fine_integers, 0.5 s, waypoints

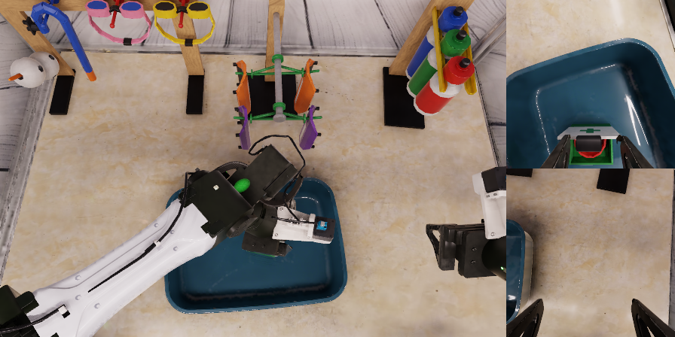R 252 -329 218, 52 6 -85, 10 -100 -1, 87. L 251 -65 129, -11 -52 -85, -98 21 0, 49. Camera 154 -4 754, 34 1 -94, 2 -100 0
25185,-32919,21792,-29884,-1396,-8369,8716,25102,-6496,12933,16803,-20698,4781,4934

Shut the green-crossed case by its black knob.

25170,-32921,21785,-29878,-1408,-8366,8780,25564,-6769,11801,17058,-20785,4718,4998
